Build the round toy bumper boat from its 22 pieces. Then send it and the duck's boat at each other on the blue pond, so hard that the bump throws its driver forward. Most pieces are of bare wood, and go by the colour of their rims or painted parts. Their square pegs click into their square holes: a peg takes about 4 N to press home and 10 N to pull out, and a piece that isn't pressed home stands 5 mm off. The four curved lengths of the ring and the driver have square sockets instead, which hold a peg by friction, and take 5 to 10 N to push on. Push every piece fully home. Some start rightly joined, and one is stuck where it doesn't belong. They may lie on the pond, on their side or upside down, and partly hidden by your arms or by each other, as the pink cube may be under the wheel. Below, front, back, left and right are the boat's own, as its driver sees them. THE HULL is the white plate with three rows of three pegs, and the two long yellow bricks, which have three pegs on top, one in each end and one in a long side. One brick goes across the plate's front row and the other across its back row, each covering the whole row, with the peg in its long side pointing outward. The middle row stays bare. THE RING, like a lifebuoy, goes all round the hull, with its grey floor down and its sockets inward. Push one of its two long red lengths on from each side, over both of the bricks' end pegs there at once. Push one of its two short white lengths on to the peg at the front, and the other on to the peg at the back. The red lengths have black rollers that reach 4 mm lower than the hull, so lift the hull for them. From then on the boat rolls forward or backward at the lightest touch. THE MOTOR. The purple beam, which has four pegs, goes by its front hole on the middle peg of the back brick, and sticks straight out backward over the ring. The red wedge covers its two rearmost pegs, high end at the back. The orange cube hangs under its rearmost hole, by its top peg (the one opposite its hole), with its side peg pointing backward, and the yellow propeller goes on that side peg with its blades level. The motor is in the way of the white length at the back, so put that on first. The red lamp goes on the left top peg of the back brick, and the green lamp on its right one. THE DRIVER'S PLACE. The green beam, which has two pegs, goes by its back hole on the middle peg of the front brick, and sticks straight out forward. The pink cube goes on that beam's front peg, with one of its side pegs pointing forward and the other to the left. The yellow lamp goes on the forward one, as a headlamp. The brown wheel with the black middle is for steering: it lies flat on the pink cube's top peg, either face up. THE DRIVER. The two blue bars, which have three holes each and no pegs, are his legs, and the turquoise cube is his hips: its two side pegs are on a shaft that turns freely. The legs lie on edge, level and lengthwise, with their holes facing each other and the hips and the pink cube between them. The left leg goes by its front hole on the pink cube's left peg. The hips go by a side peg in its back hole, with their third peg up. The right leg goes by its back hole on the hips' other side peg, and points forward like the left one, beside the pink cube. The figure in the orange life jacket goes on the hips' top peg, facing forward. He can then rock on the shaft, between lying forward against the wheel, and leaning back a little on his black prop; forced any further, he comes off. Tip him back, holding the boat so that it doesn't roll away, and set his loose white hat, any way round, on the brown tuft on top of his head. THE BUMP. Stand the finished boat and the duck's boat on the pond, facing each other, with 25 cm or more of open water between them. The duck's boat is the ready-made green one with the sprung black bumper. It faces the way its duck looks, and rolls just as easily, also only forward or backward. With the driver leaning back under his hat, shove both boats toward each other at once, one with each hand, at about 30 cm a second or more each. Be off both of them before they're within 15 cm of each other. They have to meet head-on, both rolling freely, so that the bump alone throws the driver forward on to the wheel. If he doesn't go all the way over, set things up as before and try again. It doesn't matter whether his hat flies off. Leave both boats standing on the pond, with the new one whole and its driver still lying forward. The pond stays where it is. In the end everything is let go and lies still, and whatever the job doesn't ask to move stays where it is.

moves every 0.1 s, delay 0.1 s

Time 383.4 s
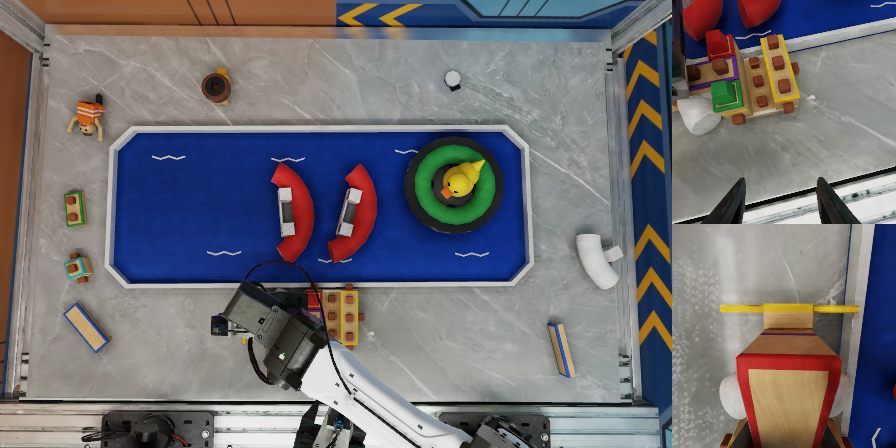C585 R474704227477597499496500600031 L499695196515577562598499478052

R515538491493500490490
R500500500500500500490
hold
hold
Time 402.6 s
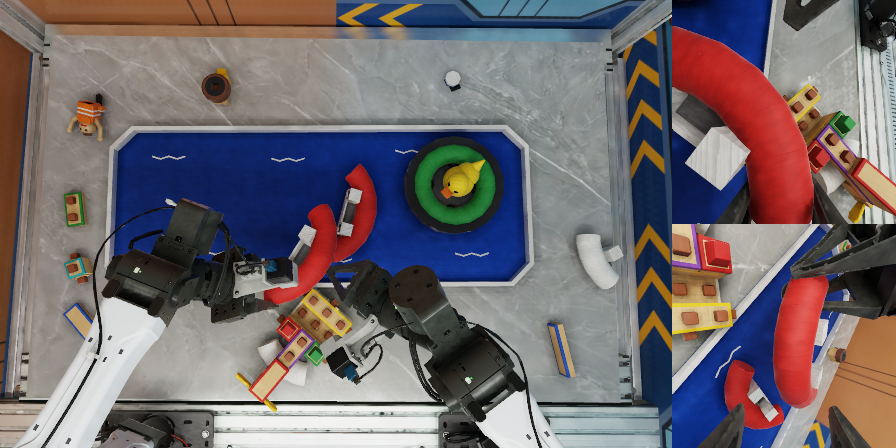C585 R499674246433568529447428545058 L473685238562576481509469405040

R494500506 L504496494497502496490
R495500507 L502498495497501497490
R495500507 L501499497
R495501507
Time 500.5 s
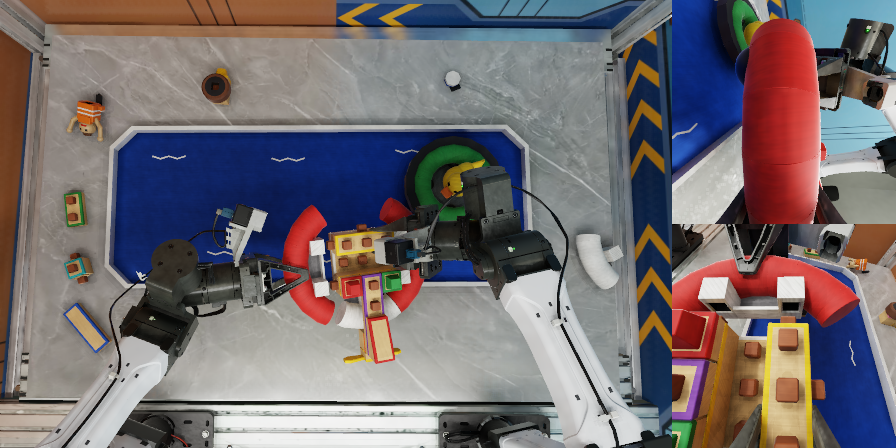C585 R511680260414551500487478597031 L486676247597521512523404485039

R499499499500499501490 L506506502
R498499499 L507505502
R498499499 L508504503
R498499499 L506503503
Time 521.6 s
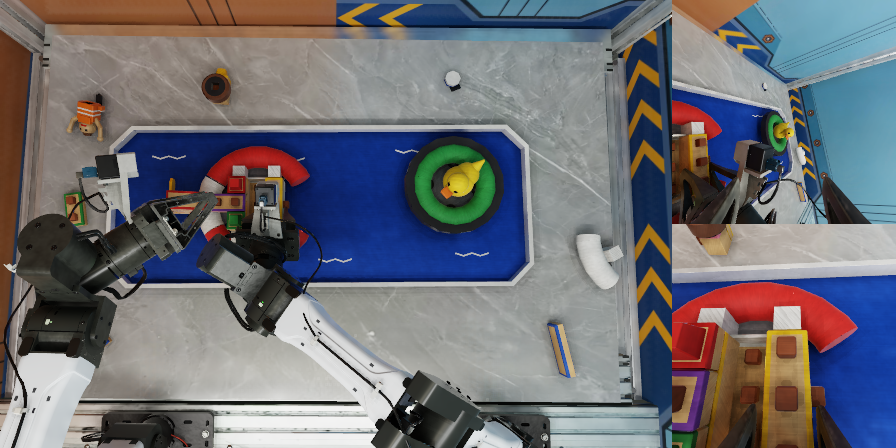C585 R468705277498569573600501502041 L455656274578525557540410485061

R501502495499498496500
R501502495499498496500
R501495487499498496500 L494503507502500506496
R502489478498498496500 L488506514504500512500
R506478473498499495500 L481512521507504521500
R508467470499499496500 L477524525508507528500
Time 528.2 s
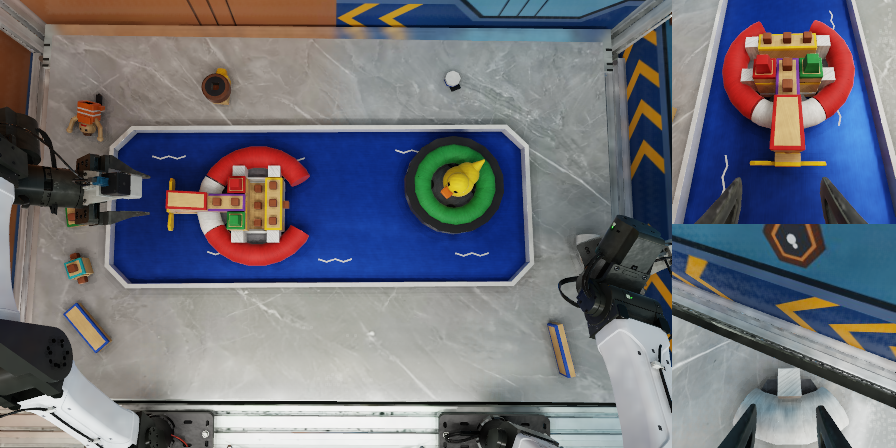C585 R621699257562574526539499408041 L419688279569572501501501400058

R494497495491496513500 L507506496496502499500
R490501491490496513500 L510506496497501499500
R490506491491495511500 L507506496497501499500
R493510492493495509500 L505506496497501499500
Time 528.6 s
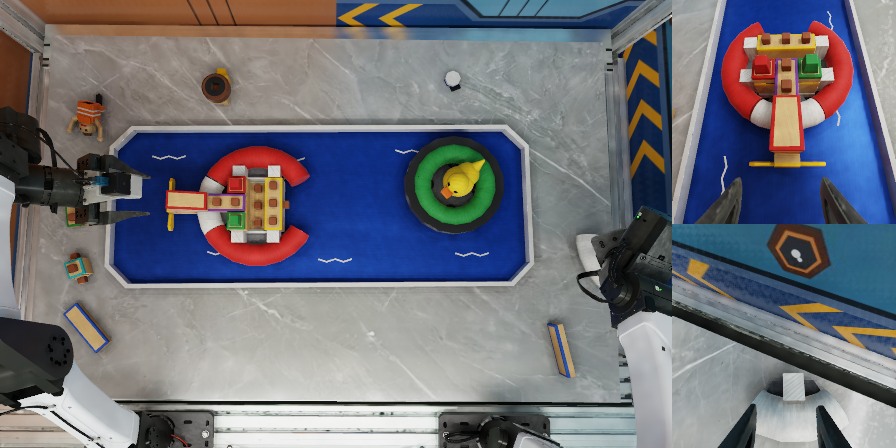C585 R622696259555580524539500408041 L419689278569572500500500400058

R495511494495495507500 L502504497
R495508496496496505500 L501503497
R493504496496496503500 L501503497
R491501495496496502500 L502503497
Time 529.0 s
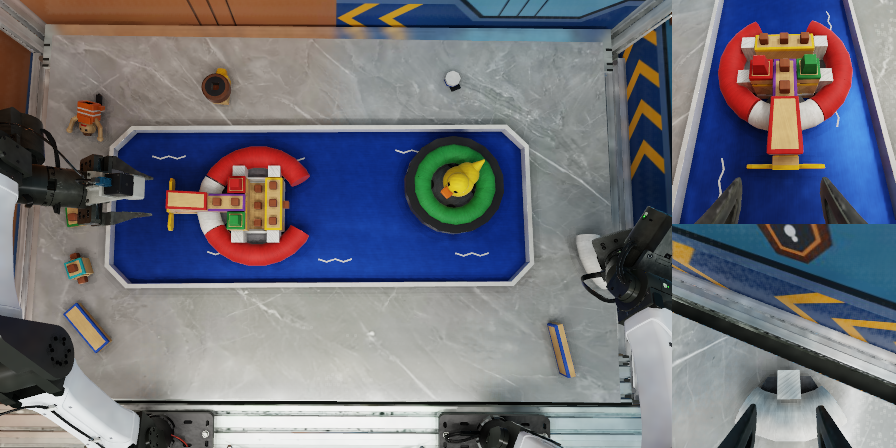C585 R623699258551583522539500408041 L419689278569572500500500400058

R491500495496496501500 L502503497
R492500495496496501500 L502503497
R493500494496497501500 L502503497
R493500494496497501500 L502503497
R494500494496497501500 L502503497
R494500495497497501500 L502503497
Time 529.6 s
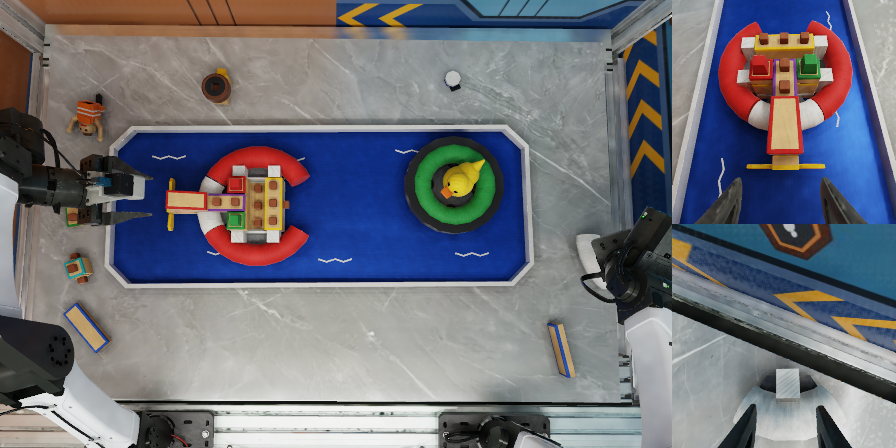C585 R622699257551583521539499408041 L419689278569572500500500400058

R494500495497497501500 L502503497
R494500495497497501500 L502503497
R494500495497497501500 L501503497
R494500495497497501500 L501503497
R494500495497497501500 L501503497
R495499496498497501500 L501503497
R495499498 L501503497
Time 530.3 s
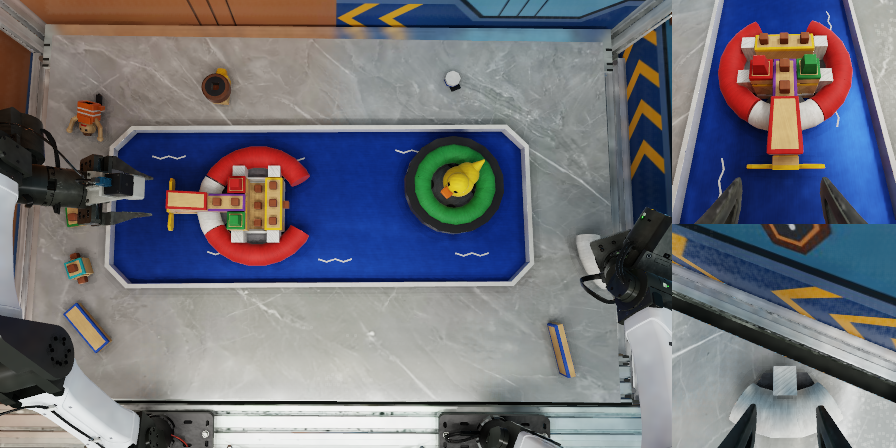C585 R622699256550584520540498408041 L419689278569572500500500400058

R496498499 L501503497
R496498499 L501503497
R496498499 L501503497
R496498499 L501503498
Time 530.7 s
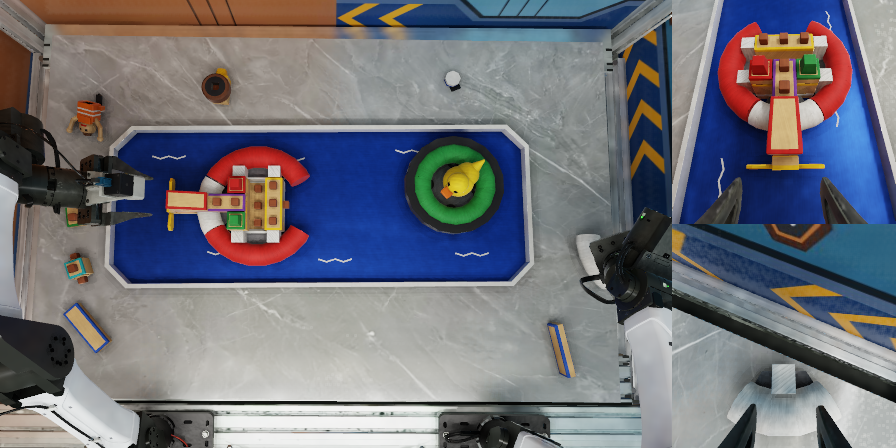C585 R622700256550584520541497409041 L419689278569572500500499400058

R496498499 L501503498
R496498499 L501502499
R497498499
R498498499
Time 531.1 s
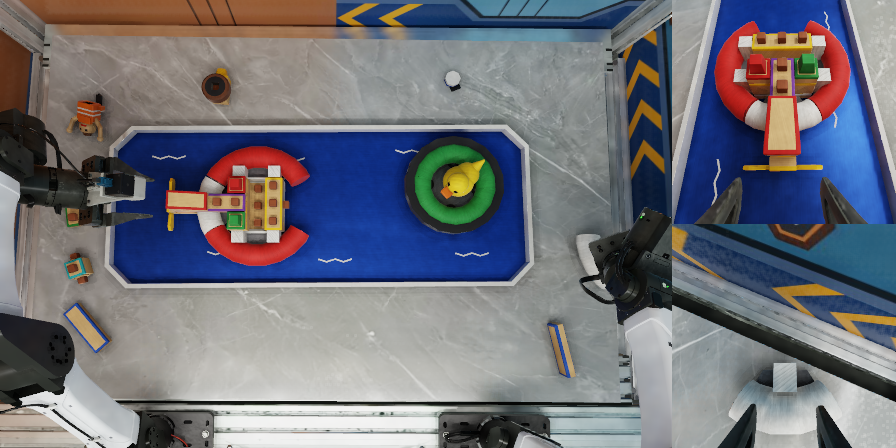C585 R621699256550584520541497409041 L419690278570572499500498400058

R499500498
R499502498
R499502498
R499501498
R502508499
R504513499499500501500
R505514500
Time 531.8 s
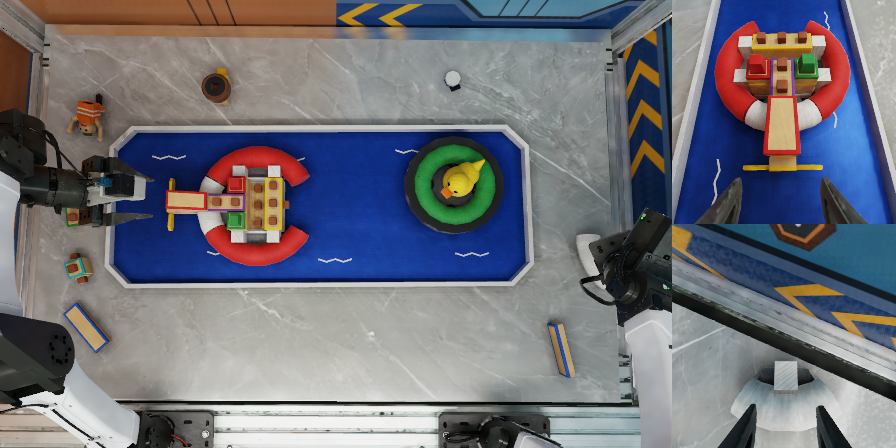C585 R621699256549585521542497409041 L419690278570572499500498400058

R507514502
R507516503
R507517502
R507517502
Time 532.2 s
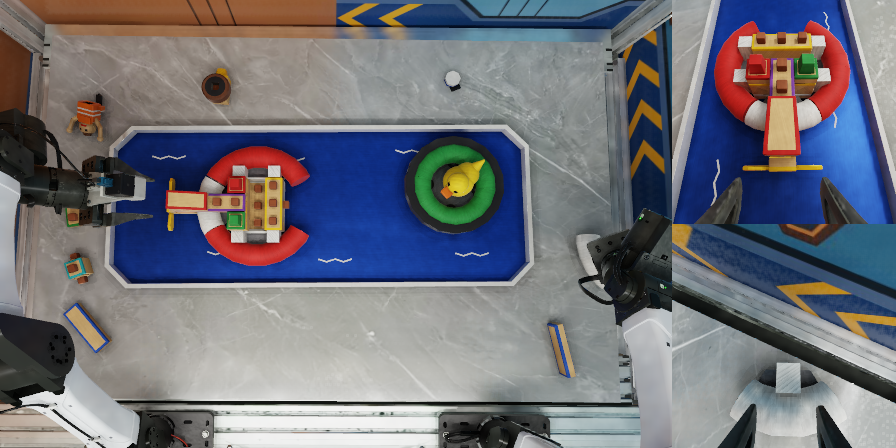C585 R621701257549584522543498410041 L420690278570572498500498400058

R508516502
R506511502
R505507502
R504505501
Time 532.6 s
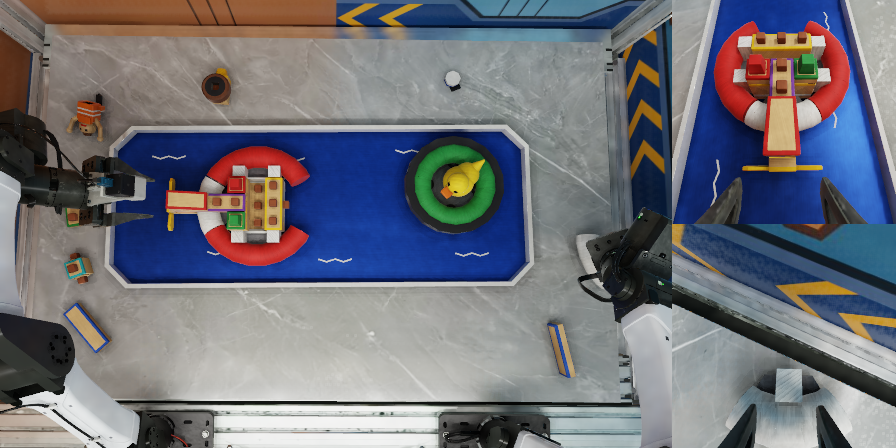C585 R622703257549585522543498410041 L420690278570572498500498400058

R504505501
R504505501
R504505501
R504505501
R504505501
R503502502
R502499503
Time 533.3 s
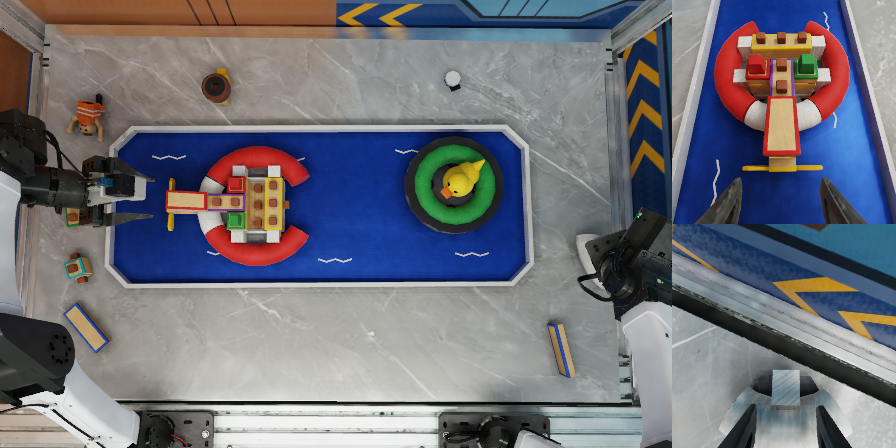C585 R622704257548585520543497410041 L420690278570572498500498400058

R502498504
R502498504
R502498504
R502498504
R502498504
R502498503
R501498502
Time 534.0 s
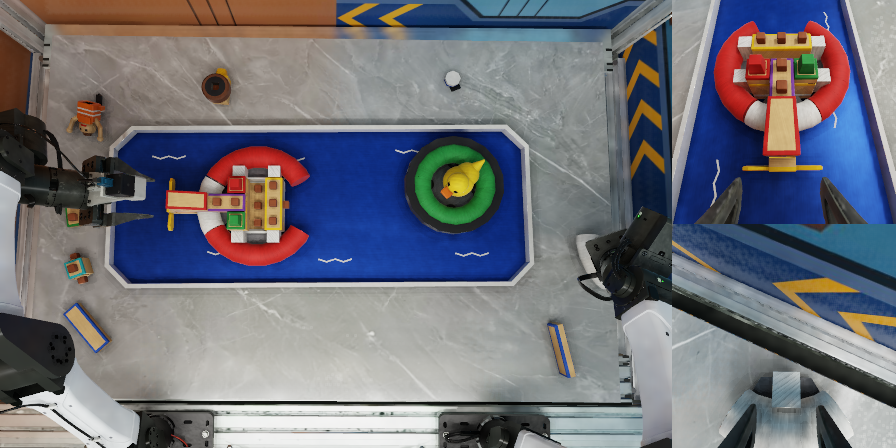C585 R623704257548585520543497410041 L420690278570572498500498400058

hold
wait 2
R504507501 L506503500
R508514501 L512506501
R509518501 L516509502
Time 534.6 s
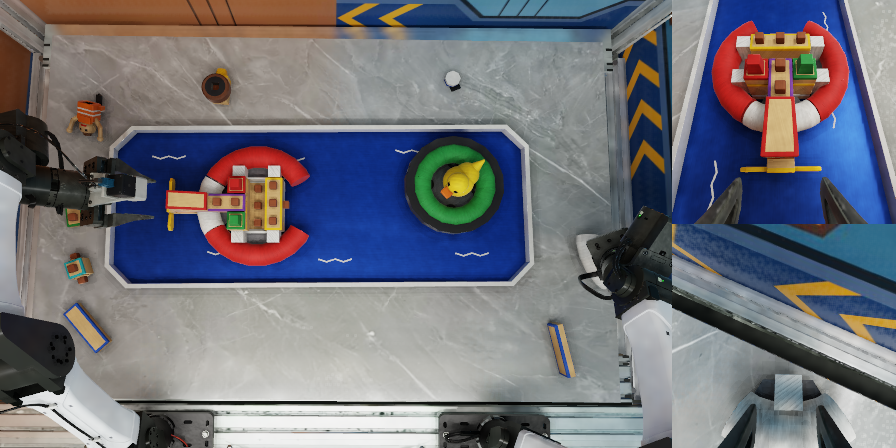C585 R624705258549585521543498410041 L421691277570571497500496400058

R508519500 L515507506504499500500
R503511500 L512505508506498500500
R499505499500499500500 L510502510507497500500
R498502498 L511499512509497500500
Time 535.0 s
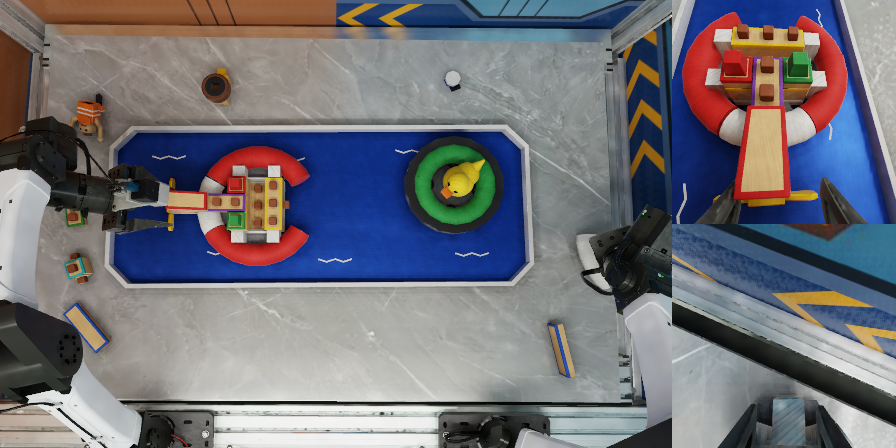C585 R626708259549584521542498409041 L426698274570571492498490401058

R497502497 L512496513509498500500
R497503496 L513494513510498500500
R497503496 L513493513510498500500
R497503496 L512493512510498500500
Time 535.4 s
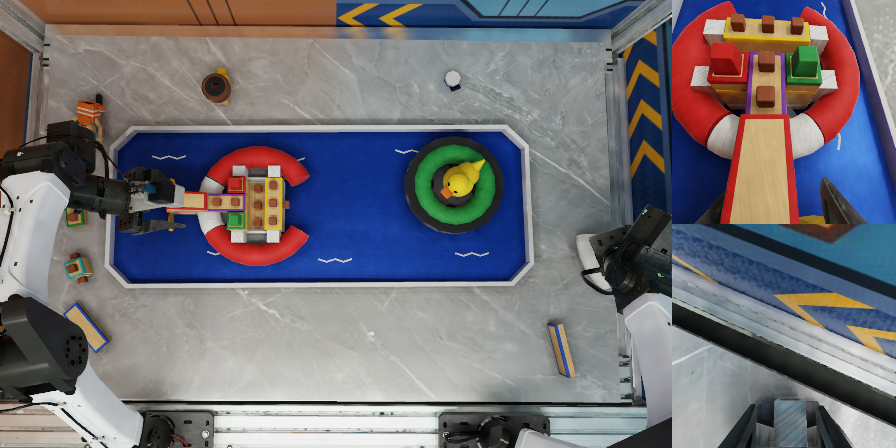C585 R627708259549584522542499409041 L430703274570571492498490401058

R497503496 L511492513510498500500
R497503496 L508489513510498500500
R497503496 L507487513510498500500
R498502497 L506487513509498499500
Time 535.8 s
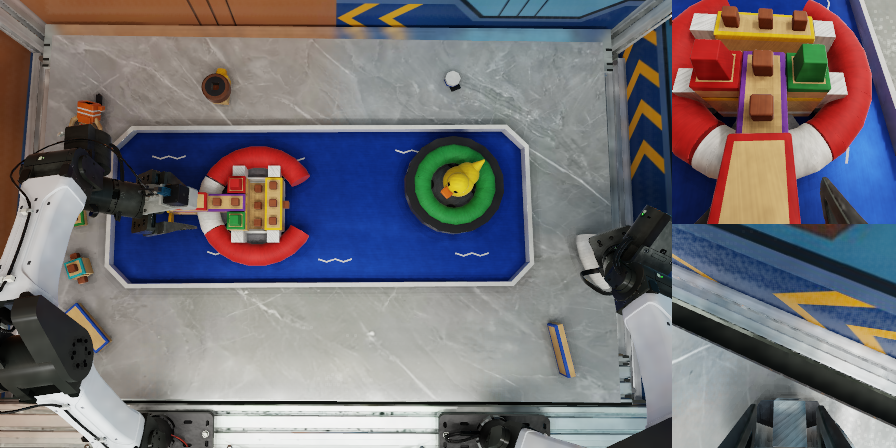C585 R626709259549585521542498409041 L433707274570571492499490400058

R499500498 L507487512509498499500
R499498500 L505486511509498499500
R499498500 L501486510508499500500
R500498500 L496487510507499501500
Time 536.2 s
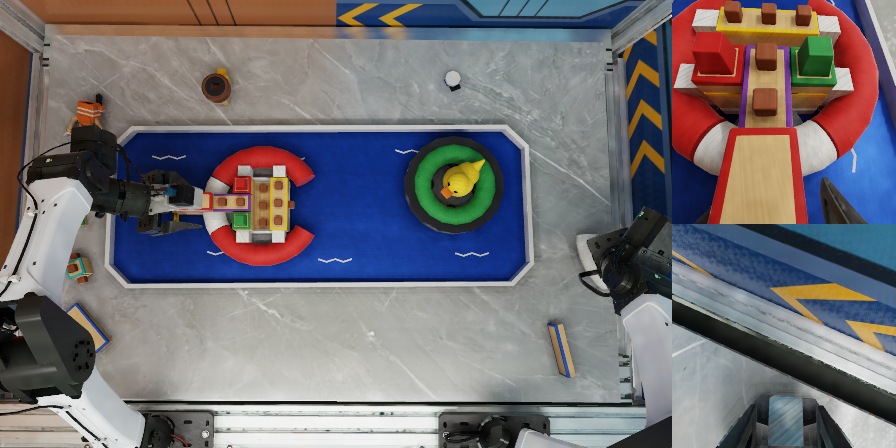C585 R626709258549585521542498410041 L435708275570571493499491400058

R500497500 L495487510507499501500
R500498500 L496487510507499501500
R500497500 L497486510507499501500
R500497500 L497487510507499501500
R500498500 L496487510507499501500
R500498500 L496487510507499501500
R500497500 L496487510507499501500
R500497500 L496487510507499501500
R500497500 L496487510507499501500
R499497500 L497487510507499501500
R500498500 L498488509506499501500
R499498500 L498490507505499501500
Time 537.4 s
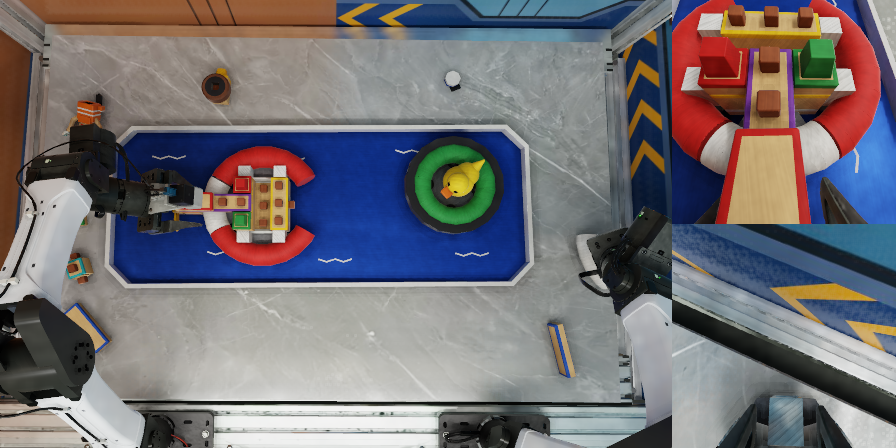C585 R626709258549585521543498410041 L435706276570571496499495400058

R500498500 L498493505503499500500
R500497500 L498494504
R500497500 L498494503
R500497500 L498494503
R500497500 L498495504
R500497500 L498495504
R500498500 L498494503
R500497500 L499495503
R500497500 L499495503
R500497500 L499495503
R500498500 L498495503
R500497500 L498495503
R500498500 L498495503
R500498500 L497492504
R500498500 L495488506502497499500
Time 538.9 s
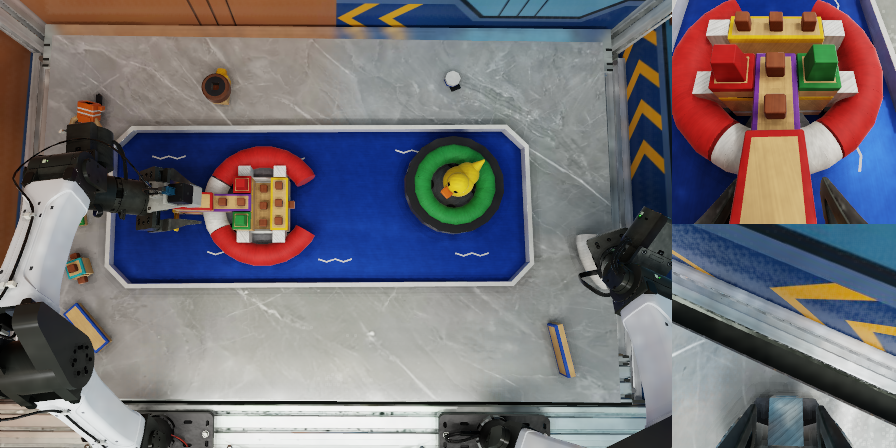C585 R626709258549585521543498410041 L435706277570572497499496400058

R500498500 L496492504502498500500
R500498500 L499497500
R500498500 L501499499500500500500
R500498501 L502500498
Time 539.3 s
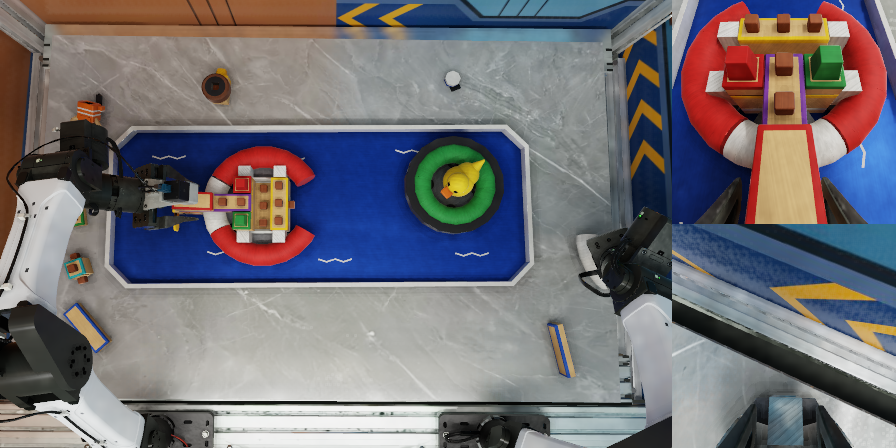C585 R626709258549585521543498410041 L434705278569572499501498400058

L502500498
L501500498
L501500498
L501500498
L502500498
L501500498
L501500498
L501500498
L501500498
L501500498
L501500498
L501500498
L501500498
L501500498
L501500498
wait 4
R500499500500500499460 L500500500500500500460
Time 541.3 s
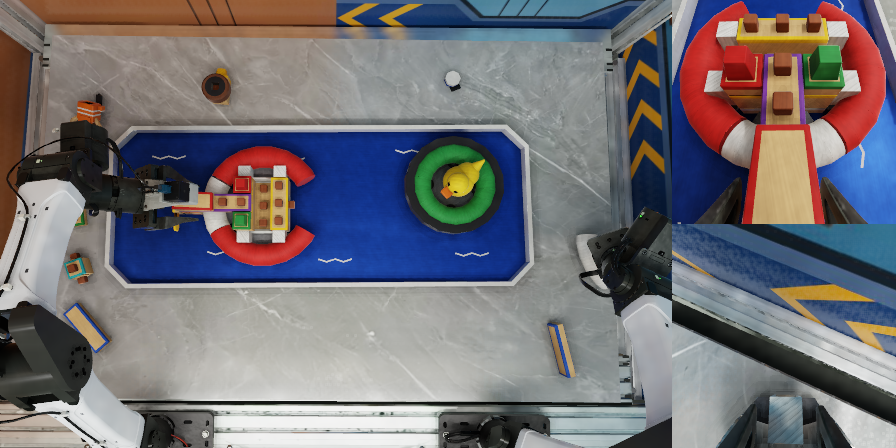C585 R626709258549585521543498410041 L434705278569572499501498400058

R500499500500500499460 L500500500500500500460
R500499500500500500480 L500500500500500500460
R501499499500500500480 L500500500500500500470
R501499499500500499480 L500500500500500500470
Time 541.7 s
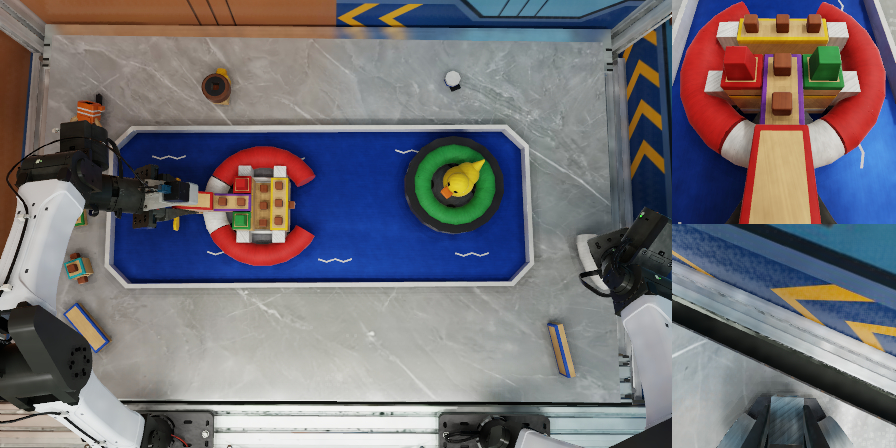C585 R626709258549585521543498410021 L434704278569572499501498400031

L500500500500500500470
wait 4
R498487503500498500490
R496475506500497500490
R490464517499491502490
R484459529497486504490
R472458539495477506490
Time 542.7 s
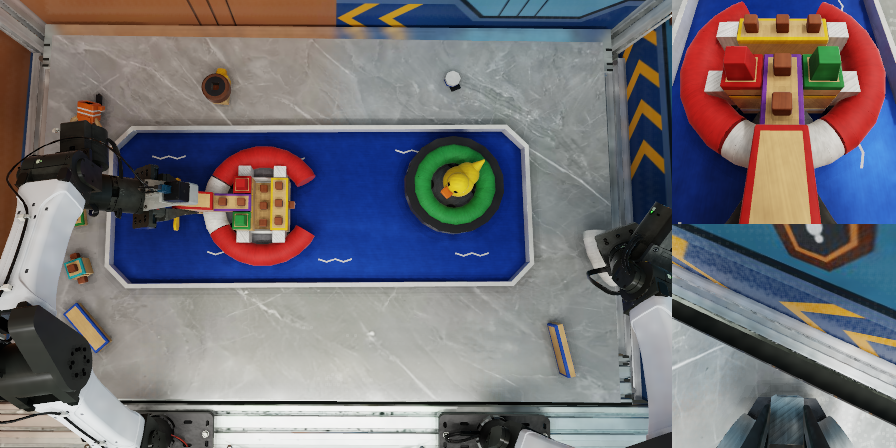C585 R626698264549583526547500412021 L434704278570572499501498400031

R462461542493472507490
R451469539490467508490
R444476536488464509490
R436481530487461509490
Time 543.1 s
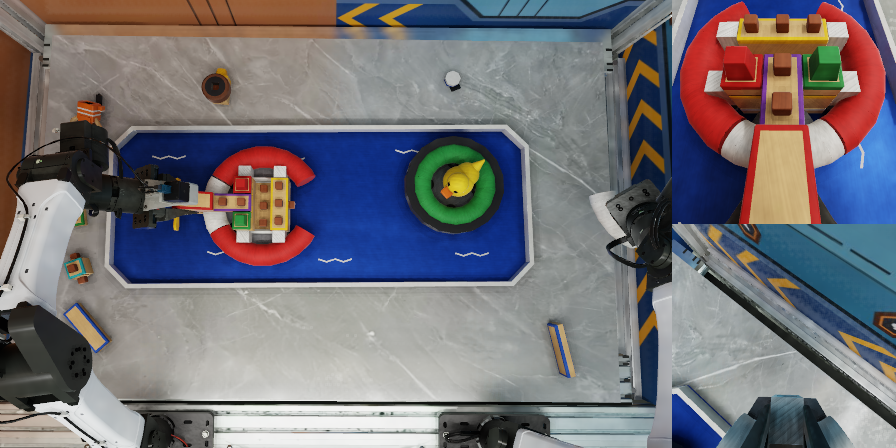C585 R615679280538584540570502429021 L434704278570572499501498400031

R433480527488460508490
R427484522490457508490
R423486520491456507490
R419493515492454507490
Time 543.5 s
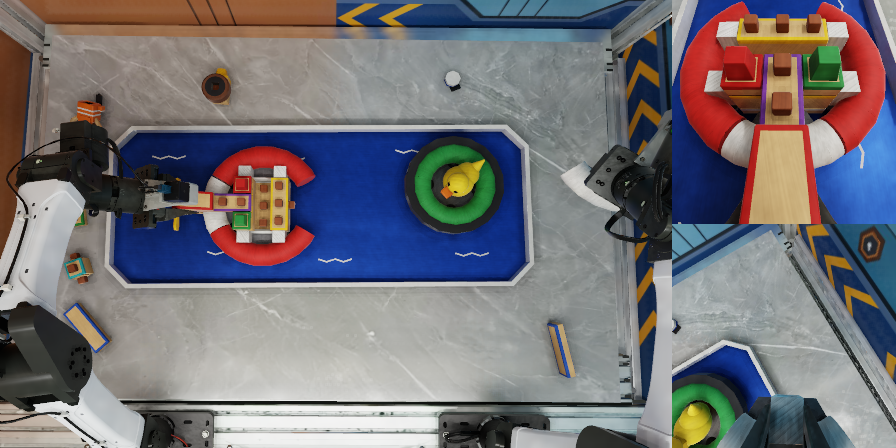C585 R595667291517586548592503462021 L434704278570572499501498400031

R416496514494453506490
R413502511496452506490
R412505510497451506490
R411510510501451506490
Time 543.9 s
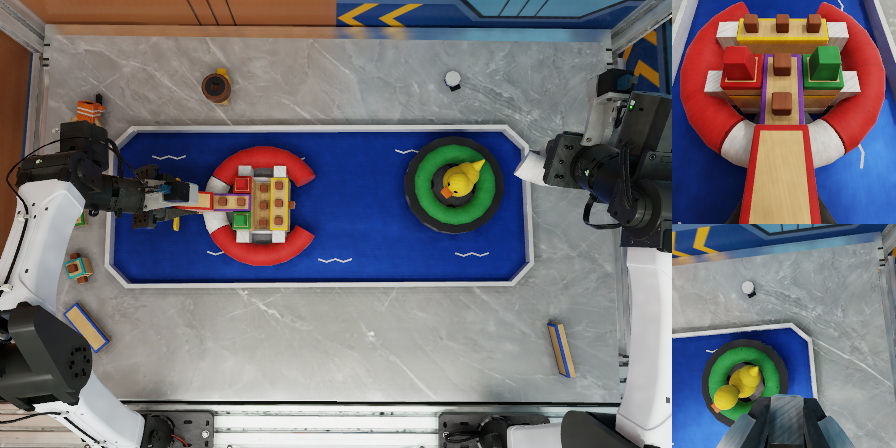C585 R570662296492586550600505507021 L434704278570572499501498400031

R411512510503451506490
R410522505504451507490
R410527504505452507490
R412533500506453508490
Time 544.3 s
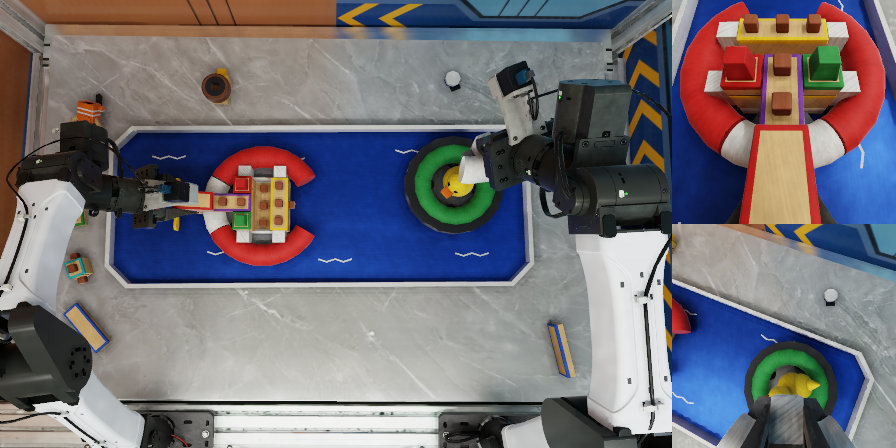C585 R548664297469584545588507547021 L434704278570572499501498400031

R413538496507454509490
R416544491507455509490
R418546488507456510490
R422549483508458511490
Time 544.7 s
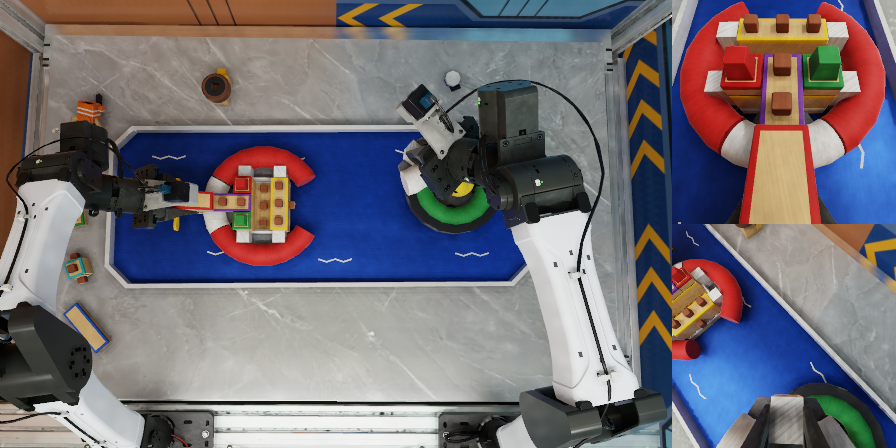C585 R520675294446579530555506583021 L434704278570572499501498400031

R425551478508460512490
R431554471507462512490
R435554469507464513490
R444551468506468513490
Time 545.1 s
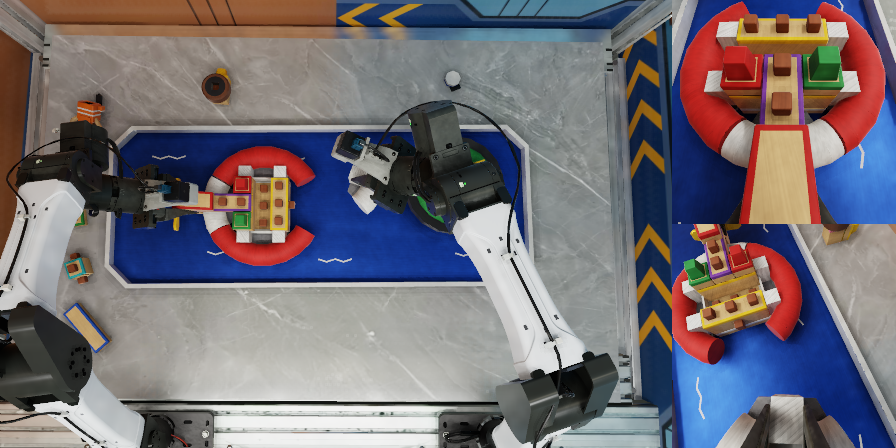C585 R503688287434574515525503597021 L434704278569572499501498400031

R451548468505472513490
R460539478503481510490
R465532486501488507490
R469518494500493506490
